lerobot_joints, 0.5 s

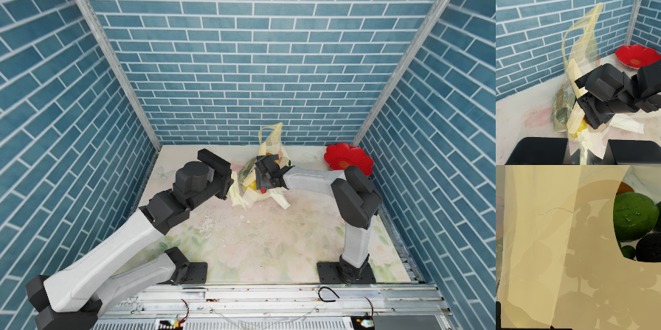R joints 42 112 73 -16 20 28, 362 -28 43, 63 11 -77, 14 -99 -3, 50. L joints -42 48 52 -25 -6 -2, 230 116 268, 76 -55 -36, -59 -81 -1, 6. Camera -125 66 787, 64 -1 -77, 0 -100 1
{"right_j1.pos": 42.0, "right_j2.pos": 112.1, "right_j3.pos": 73.1, "right_j4.pos": -15.9, "right_j5.pos": 19.8, "right_j6.pos": 28.1, "right_grip.pos": 68, "left_j1.pos": -42.5, "left_j2.pos": 48.1, "left_j3.pos": 51.9, "left_j4.pos": -24.6, "left_j5.pos": -6.0, "left_j6.pos": -2.0, "left_grip.pos": 9}

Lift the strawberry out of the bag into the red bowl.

{"right_j1.pos": 42.0, "right_j2.pos": 112.2, "right_j3.pos": 72.9, "right_j4.pos": -16.7, "right_j5.pos": 19.8, "right_j6.pos": 28.6, "right_grip.pos": 32, "left_j1.pos": -42.5, "left_j2.pos": 48.1, "left_j3.pos": 51.9, "left_j4.pos": -24.6, "left_j5.pos": -6.0, "left_j6.pos": -2.0, "left_grip.pos": 0}
